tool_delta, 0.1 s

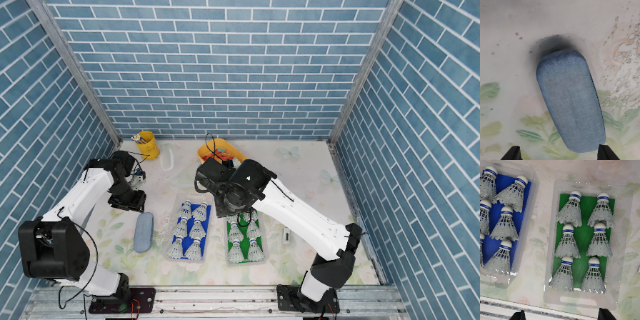R -15 597 322, -10 94 34, 98 3 20, 50. L -375 752 391, -1 100 1, 99 1 -15, 50. Camera 881, 1 77 64, 100 -1 0

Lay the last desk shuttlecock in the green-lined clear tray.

R505467504503503505499 L500500500500500500499
